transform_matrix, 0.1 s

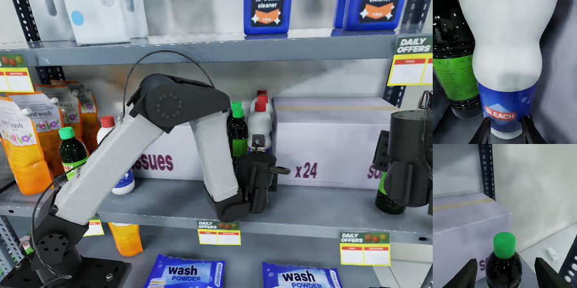R 227 -320 187, 86 -50 -5, -50 -87 0, 64. L 362 -29 50, 99 -6 -9, -6 -100 1, 35. Camera -250 -13 410, 89 15 -43, 14 -99 -4
right matrix: 0.045 -0.500 0.865 0.227 -0.022 -0.866 -0.499 -0.320 0.999 0.003 -0.050 0.187; gripper: 0.064
left matrix: 0.093 -0.056 0.994 0.362 0.003 -0.998 -0.057 -0.029 0.996 0.008 -0.093 0.050; gripper: 0.035

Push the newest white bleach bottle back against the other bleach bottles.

left matrix: 0.065 -0.047 0.997 0.384 0.010 -0.999 -0.048 -0.030 0.998 0.013 -0.065 0.053; gripper: 0.034
